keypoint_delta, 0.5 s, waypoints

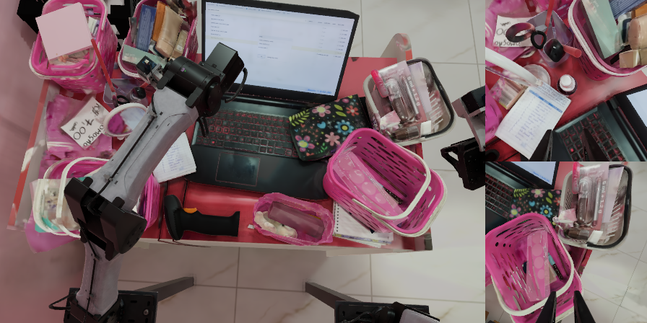R 358 591 186, -19 87 45, 93 1 37, 19. L -167 685 329, -47 81 35, 60 0 80, 31. Camera 860, -3 96 28, 100 3 0

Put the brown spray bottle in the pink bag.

R500500500496500499504500502 L486523514486491502491490509
